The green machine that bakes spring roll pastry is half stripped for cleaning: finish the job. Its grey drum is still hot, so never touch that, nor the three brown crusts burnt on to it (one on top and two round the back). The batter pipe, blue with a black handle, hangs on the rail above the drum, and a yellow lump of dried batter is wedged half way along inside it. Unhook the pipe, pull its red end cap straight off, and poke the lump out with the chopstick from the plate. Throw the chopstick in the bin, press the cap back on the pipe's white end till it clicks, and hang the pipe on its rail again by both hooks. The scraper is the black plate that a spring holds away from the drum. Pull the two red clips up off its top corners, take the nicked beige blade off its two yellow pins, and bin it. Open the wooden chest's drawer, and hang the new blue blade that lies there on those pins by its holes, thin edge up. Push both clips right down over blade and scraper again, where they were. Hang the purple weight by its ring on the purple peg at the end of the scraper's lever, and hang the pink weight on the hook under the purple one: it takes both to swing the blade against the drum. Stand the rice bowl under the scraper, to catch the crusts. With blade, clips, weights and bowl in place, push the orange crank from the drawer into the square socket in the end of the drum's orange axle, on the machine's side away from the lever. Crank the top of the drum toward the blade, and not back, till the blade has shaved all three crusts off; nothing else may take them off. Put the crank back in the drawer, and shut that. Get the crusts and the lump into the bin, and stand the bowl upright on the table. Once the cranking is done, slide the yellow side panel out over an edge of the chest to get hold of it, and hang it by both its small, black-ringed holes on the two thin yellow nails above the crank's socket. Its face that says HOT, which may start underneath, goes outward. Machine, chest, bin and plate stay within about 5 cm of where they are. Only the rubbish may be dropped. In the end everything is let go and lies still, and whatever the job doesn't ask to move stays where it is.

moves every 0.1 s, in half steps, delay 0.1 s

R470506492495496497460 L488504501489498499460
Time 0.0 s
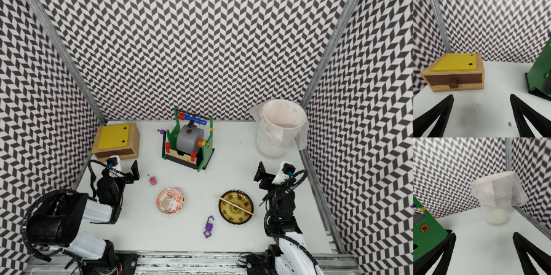C551 R558673351514511598596521484095 L401691370496514599600497504096

R443512485488492492460 L479510503479498498460
R423518479485490490460 L471510504470496498479
R428518478482494487480 L470514507463498497500
R437518478480498486489 L473530504457500496500
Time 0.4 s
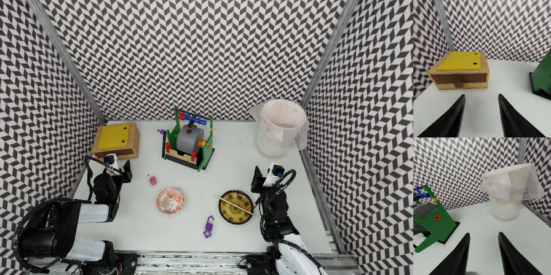C551 R547676349505516599598518492042 L397689371493520598600498508056

R441512479483500485500 L471544499451500495500
R441508479485502486500 L473548495448500496500
R440508481485502486500 L476542495451500495500
R440512481484504487500 L476534495453500496500
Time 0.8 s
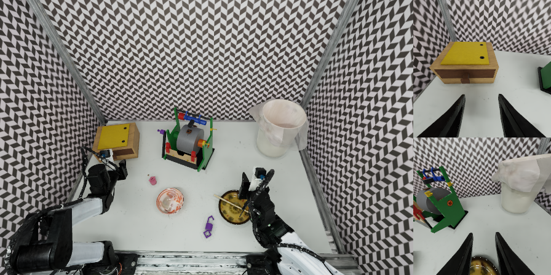C551 R532679344498525597600510500037 L391692372491538592599497511056

R440508481484504487500 L474532498454502497500
R438506480485502490500 L470530501454502497500
R437506482487502491500 L470534505454502497500
R437506482487502491500 L470538519453500496500
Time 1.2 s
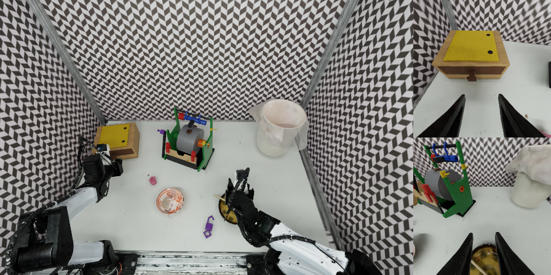C551 R519683341494536593600501506037 L386694375490554584599498513056

R436508481487500491500 L470538534453500496500
R434508480487500491500 L468532546455500495500
R432510479487500491500 L475526532466502496500
R429510480485498490500 L486522511472502497500
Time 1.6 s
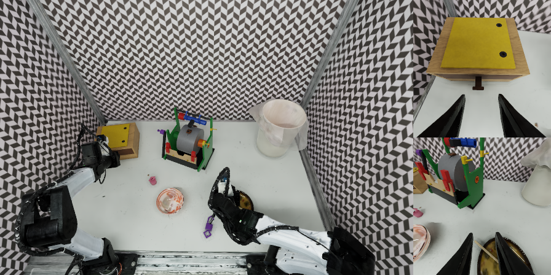C551 R506686337491545589599495512037 L380697383490568572599499515056

R431510481485498490500 L496522496479502498500
R432510479486496488500 L498524499483502498500
R428512478486496488500 L497526510489502499500
R428516478484494487500 L497528514492502498500
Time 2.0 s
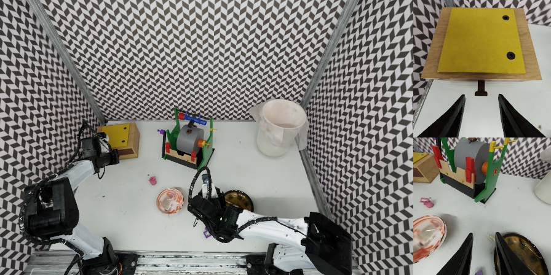C551 R492688334489553584598491519037 L379700385490574567599499515056

R427518477484494487500 L496530521
R425518476482492487500 L495526529
R422520472482490487500 L495522533
R422520472482490487500 L495510529
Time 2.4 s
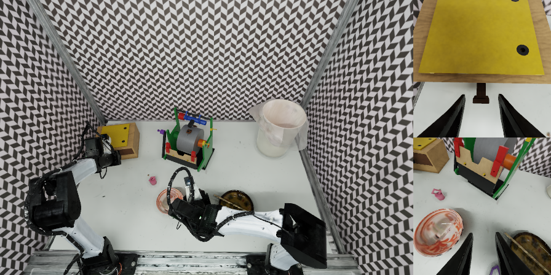C551 R479690331488560579596487525037 L379706386491577563599499515056

R425522471480490486500 L496498521
R425522471480488486500 L499490515
R426524470479488485500 L498488513
R427526468479488483500 L499490511
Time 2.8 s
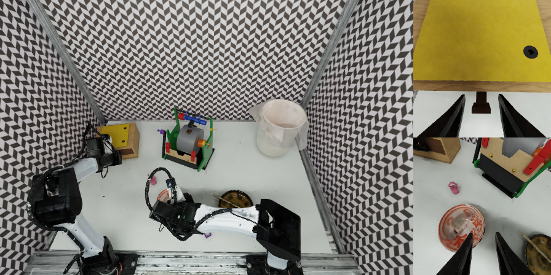C551 R464693327486568572593485533037 L378708388491577564599499515056

R430526470481488484500 L499492511
R454522475485492486500 L500494509
R467520477487494487500
R472516479489494486500 L501506498
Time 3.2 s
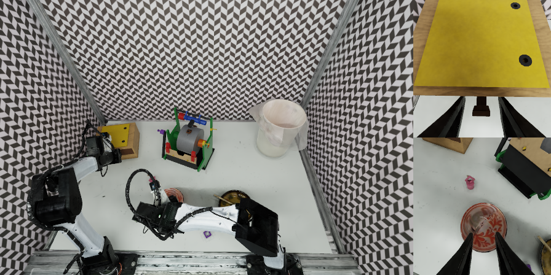C551 R452696324485575564590483540037 L378706390491575565599499515056

R469514482490494488500 L502506496
R473516482492494489500 L499504497
R481516484492496489500 L499504497
R484514487494496490500 L499504497
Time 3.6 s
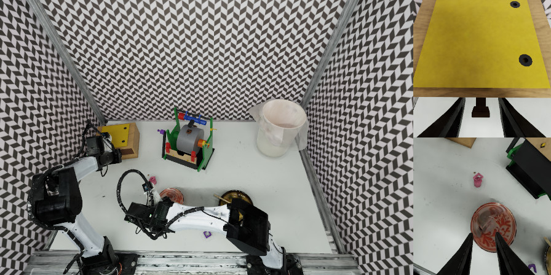C551 R447697322485578561588483543037 L378706390491575565599499514056

R486512488494496490500
R486512488496496491500
R486512488496496489500
R487512487496496489500
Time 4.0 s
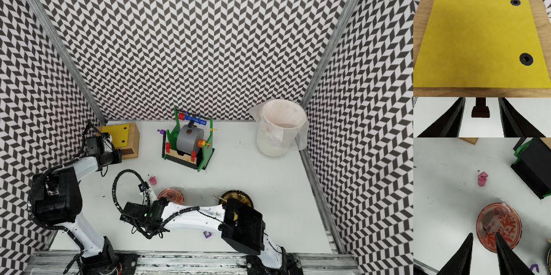C551 R444697322485580559588483545037 L378707389491576565599499514056

R492512489498496490500
R500510491499498493500
R504510493499498493500
R503508495499498493500
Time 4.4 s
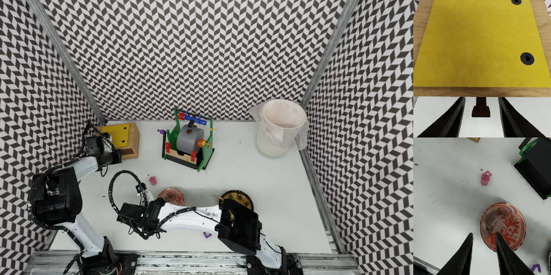C551 R443698321486580558587482546037 L378707389491576564599499514056

R503508495499498493500
R503508495501500494500
R502506496
R502504496
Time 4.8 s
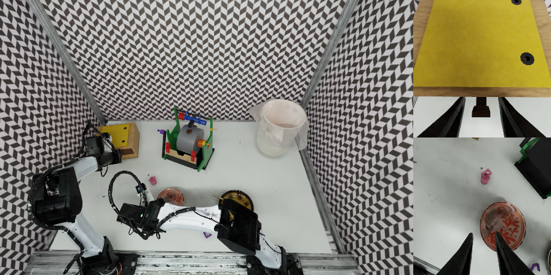C551 R443698320487581557586481547037 L378707389491576564599499514056

hold
R501496503
R500496504
R500498504
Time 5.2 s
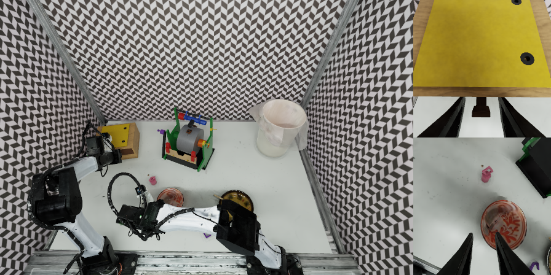C551 R443699319488581557586480547037 L378707389491576564599499514056

R500500504
R501500503
hold
hold
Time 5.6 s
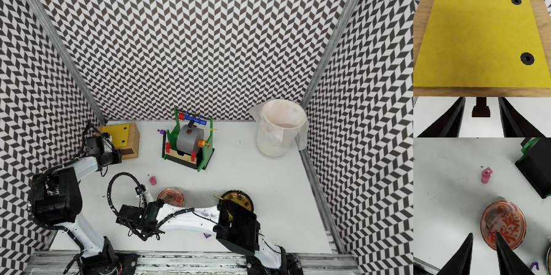C551 R443699320488581557586480547037 L378707389491576564599499514056

L500500500502500501460
L500498500501500503460
L500498500502500501463
L502498501502500501477
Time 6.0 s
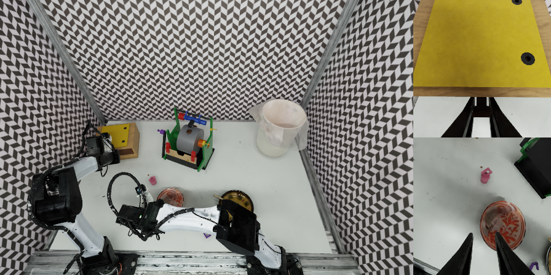C551 R443699320488581558586480546037 L378707389491576564599499515024

L502498501502502501478
L502498501502500501478
L505500473
L508500448
L512500423
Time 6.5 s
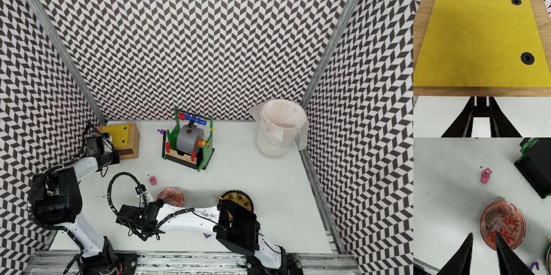C551 R443699320488581558586480546037 L378707388491575565599499514024

L511500411
L511502411
L510500413
L510500413
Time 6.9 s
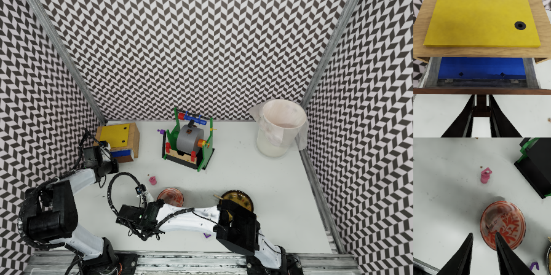C551 R443699320488581558586480546037 L380707376491575566599499514024

L508500421
L506500438
L504500448
L503500454
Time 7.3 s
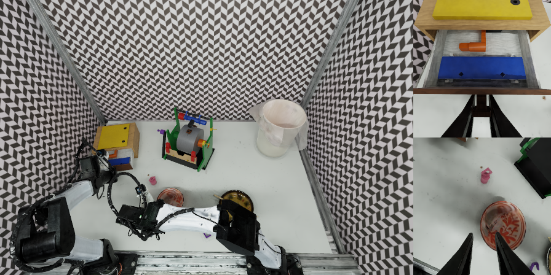C551 R443699320488581558586480546037 L381707366491575566599499514024

L503500454
L503500459
L501500471
L499500475
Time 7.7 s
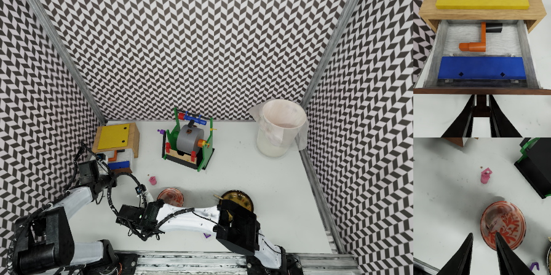C551 R443699320488581558586480546037 L382707360491575566599499514024

L499500475
L502500470
L501500467
L501500471
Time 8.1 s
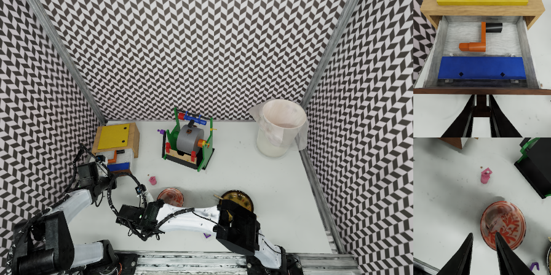C551 R443699320488581558586480546037 L382707358491575566599499514024

L500500478
L499500484
L498498486
L498500486
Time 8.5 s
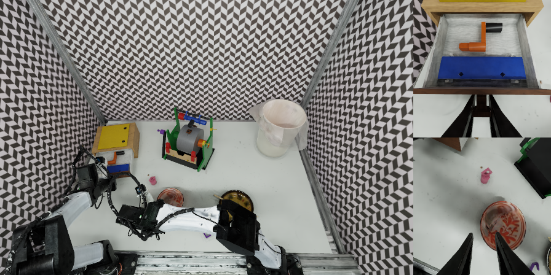C551 R443699320488581558586480546037 L383707357491575566599499514024

L497498487
L498498490
L498498495
hold
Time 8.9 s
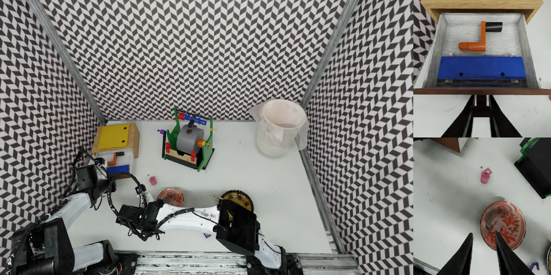C551 R443699320488581558586480546037 L383707355491576565599499514024

hold
hold
L496498503
L496498503500500500527
L496498503500500500527
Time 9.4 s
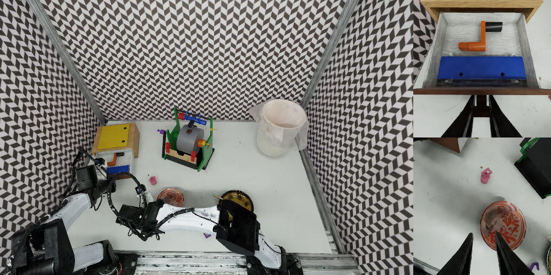C551 R443699320488581558586480546037 L383707355492576565599499514025

L499498502500500500524
L507498504
L509498504
L504498504
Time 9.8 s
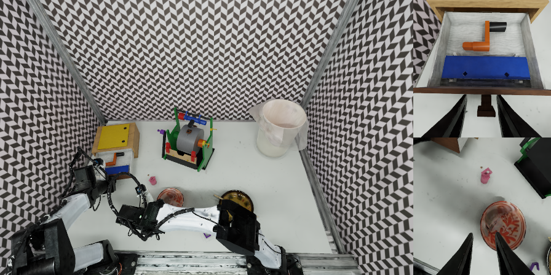C551 R443699320488581558586480546037 L381707354490576565599499515051

L504498504
L504498504
L503498504
hold
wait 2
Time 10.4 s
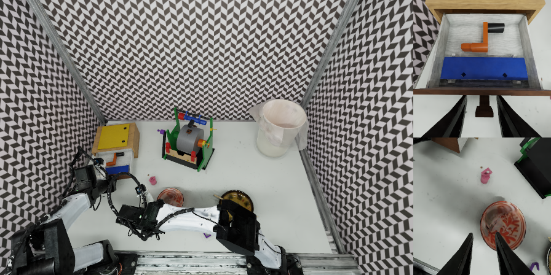C551 R443699320488581558586480546037 L382706355491575565599499515051

hold
L501504498
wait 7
R499518506 L503476490
R496532512 L503454481
R496532512 L503448481
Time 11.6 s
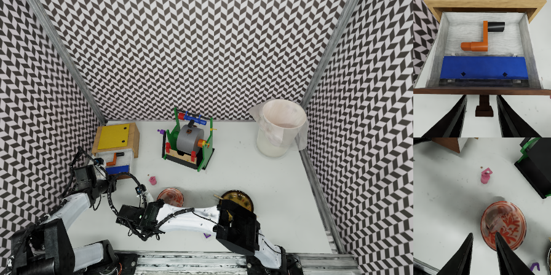C551 R443699320488581558586480546036 L382706354491576564599499515051

R496534513 L502442483
R496530513 L504456479
R496528513 L505464476
R497526514 L504464479
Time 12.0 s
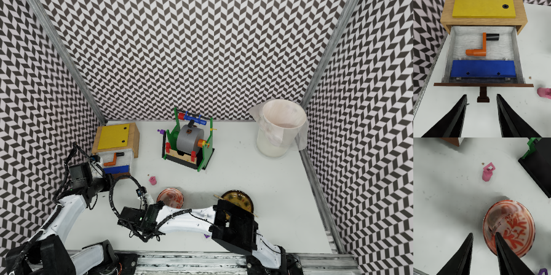C551 R442704320487581558586480546036 L382698352491575565599499515051

R498520513 L502472483
R498520513 L501484489
R498522513 L502492492
R498526513 L500492496
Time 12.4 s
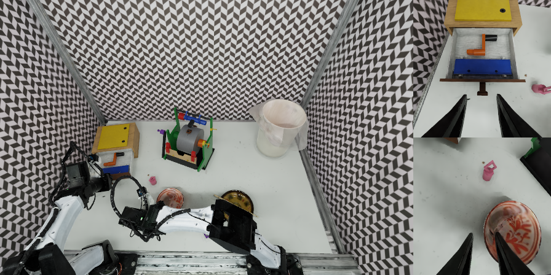C551 R442706321487580558587481546036 L383694351491576564599499515051

R498528513 L498490499
R498528513 L498488499
R498524513 L497488501
R500518509 L497490501
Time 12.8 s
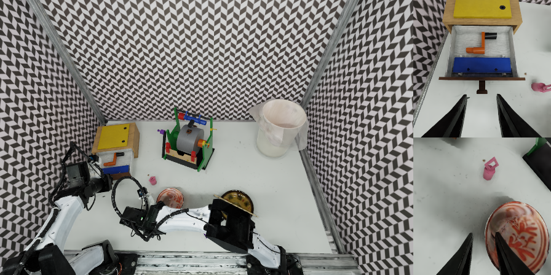C551 R441710322487580558587480546036 L383694350492576564599499514051

R501512507 L497494501
R502508505
R502508505
R502508505
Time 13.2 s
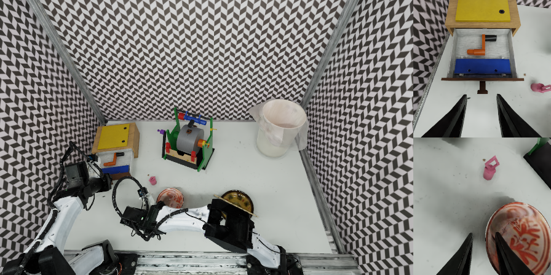C551 R441710323487580558587480546036 L383693350491576565599499514051

R502508505
R501506503
R500504500
hold
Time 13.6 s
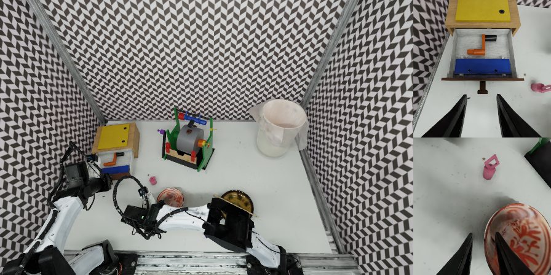C551 R441711324488581558586480546036 L383693350491576565599499514051

hold
hold
R501500498501500498463
R501500498501500498463
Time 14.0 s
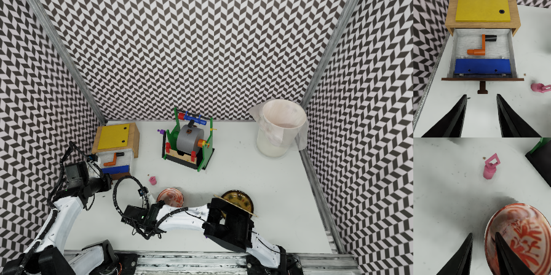C551 R441711324488581558586480547026 L383693350491576565599499514051

R501500498501500498484
R499502497497500501493
R499502497497500501493
R499502497497500501493
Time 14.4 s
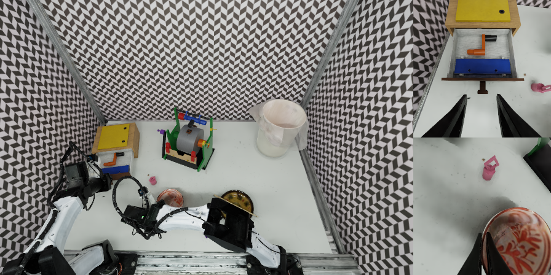C551 R442711324488580559586478547007 L383693350491576565599499514051

R498502495
R497502496
R499502497
hold
R498478499
R499454502
R503452530
R505454561501498503494
R509456585505496503494
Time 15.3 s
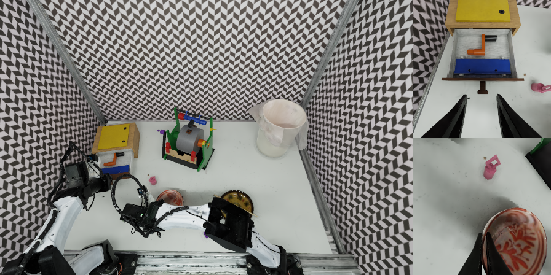C551 R442709324488583555585480548006 L383693350491576565599499514051

R509458603510494503494
R502458604512492504494
R489458593513490506494
R481460564513490506494
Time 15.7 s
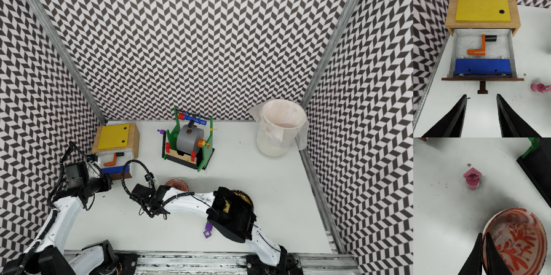C551 R446709338490584553586480548006 L383693350491576565599499514051

R481466538513492504494
R489478535513494504494
R491488540513494504494
R499492555513496504494
